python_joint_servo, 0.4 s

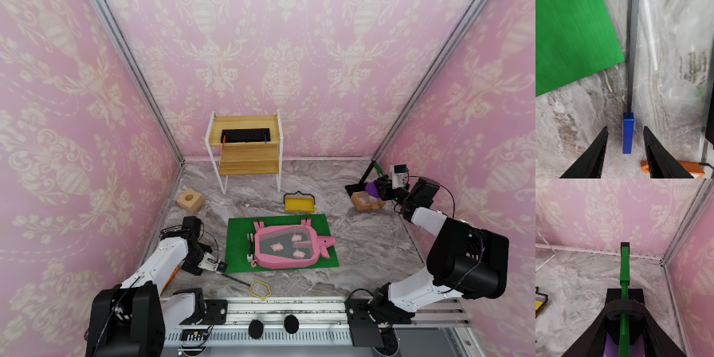R joints -26 95 51 18 -33 -15, 445 -426 166, 91 15 -39, 16 -99 0, 40. L joints 6 70 30 -52 2 114, 147 316 26, -2 -3 -100, -95 32 1, 47. Camera -51 64 797, 63 0 -77, 0 -100 0
right.servo_j([-0.453, 1.663, 0.884, 0.306, -0.574, -0.264])
right.gripper.move(0.040)
left.servo_j([0.103, 1.218, 0.526, -0.909, 0.026, 1.990])
left.gripper.move(0.047)

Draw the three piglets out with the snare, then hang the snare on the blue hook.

right.gripper.move(0.030)
left.servo_j([0.097, 1.220, 0.515, -0.898, 0.025, 1.985])
left.gripper.move(0.046)
